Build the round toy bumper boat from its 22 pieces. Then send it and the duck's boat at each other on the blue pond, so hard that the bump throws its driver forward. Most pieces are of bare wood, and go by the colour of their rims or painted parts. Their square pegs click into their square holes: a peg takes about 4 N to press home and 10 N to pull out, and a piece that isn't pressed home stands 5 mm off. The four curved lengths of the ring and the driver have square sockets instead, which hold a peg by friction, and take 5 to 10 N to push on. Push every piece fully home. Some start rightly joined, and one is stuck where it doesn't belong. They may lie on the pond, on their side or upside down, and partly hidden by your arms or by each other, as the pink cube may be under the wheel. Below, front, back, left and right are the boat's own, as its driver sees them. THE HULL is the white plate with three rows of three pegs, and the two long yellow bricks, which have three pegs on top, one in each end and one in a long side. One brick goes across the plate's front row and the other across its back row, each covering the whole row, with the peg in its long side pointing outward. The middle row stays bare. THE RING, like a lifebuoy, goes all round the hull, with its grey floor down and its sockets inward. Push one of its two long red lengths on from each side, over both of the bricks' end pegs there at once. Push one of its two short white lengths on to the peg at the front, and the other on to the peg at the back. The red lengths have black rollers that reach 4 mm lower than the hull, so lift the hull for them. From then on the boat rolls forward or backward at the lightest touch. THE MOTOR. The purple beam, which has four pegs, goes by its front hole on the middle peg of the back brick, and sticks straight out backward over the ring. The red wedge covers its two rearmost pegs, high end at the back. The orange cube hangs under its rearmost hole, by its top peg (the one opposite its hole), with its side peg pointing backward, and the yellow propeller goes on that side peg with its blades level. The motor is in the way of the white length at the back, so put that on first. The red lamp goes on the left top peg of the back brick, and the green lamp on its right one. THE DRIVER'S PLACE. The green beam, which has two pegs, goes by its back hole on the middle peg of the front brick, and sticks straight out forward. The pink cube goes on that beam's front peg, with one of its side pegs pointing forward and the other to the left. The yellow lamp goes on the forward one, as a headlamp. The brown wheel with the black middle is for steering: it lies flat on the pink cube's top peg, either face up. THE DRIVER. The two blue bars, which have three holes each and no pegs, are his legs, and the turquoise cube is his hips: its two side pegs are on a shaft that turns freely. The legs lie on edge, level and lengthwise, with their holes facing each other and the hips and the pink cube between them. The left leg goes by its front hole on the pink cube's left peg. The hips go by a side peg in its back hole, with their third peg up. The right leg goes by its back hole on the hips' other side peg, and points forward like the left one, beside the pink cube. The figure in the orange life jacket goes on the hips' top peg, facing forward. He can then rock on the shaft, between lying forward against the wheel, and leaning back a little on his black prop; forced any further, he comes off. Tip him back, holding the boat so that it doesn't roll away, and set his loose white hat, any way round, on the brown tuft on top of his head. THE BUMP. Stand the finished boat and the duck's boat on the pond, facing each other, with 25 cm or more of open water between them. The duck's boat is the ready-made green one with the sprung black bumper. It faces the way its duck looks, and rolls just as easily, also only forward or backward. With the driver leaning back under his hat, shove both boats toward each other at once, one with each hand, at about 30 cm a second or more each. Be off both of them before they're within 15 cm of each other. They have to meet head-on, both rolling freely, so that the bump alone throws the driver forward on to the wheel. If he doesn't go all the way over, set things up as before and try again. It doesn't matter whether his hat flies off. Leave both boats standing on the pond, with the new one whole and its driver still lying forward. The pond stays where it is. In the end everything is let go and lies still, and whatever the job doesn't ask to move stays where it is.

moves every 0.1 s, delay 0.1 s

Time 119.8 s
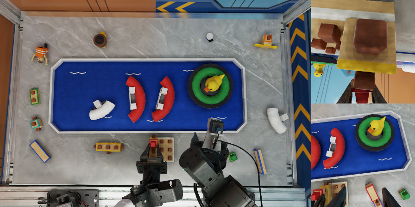C585 R534667242507580559600498491053 L495698232504563578401510497030

L495510496499501503490
L495511495498502503490
L494513494497502504490
L493514493496503504490
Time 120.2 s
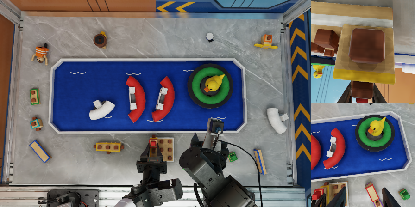C585 R534667242507580559600498491053 L494699232504563578401510497030

L495513495497502503490
L497511497497502502490
L499509498497501501490
L501508500497501500490
L501507499
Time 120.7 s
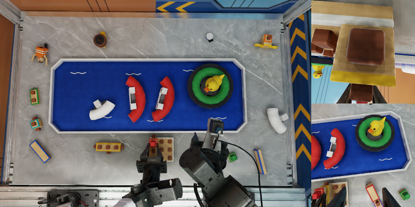C585 R534667242507580559600498491053 L494699233503563577401509496030

L503504500498501499490
L504502501
L506502502499501498490
L507501503
